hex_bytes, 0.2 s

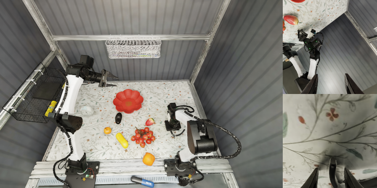R 212 877 367, 0 100 -1, 100 0 6, 43. L -161 529 526, 88 46 14, 15 -55 82, 42. Camera 893, 0 78 63, 100 1 0

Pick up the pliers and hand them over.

8008008008008008009177FE7FA809807804802905
